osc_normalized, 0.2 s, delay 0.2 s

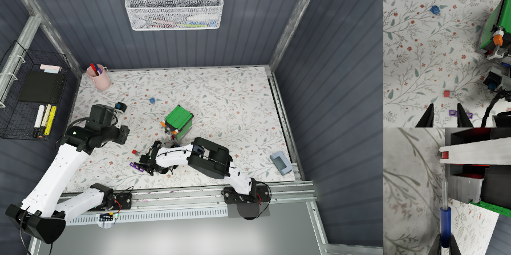R 218 -23 23, 63 -41 -66, 50 -44 75, 10. L 245 201 208, 51 -22 -83, -39 -92 0, 26. Camera -146 -48 965, 46 -3 -89, -5 -100 0

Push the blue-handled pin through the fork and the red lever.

[0.000, 0.000, 0.000, 0.000, 0.000, 0.000, 0.92, 0.000, 0.000, 0.000, 0.000, 0.000, 0.000, 0.42]
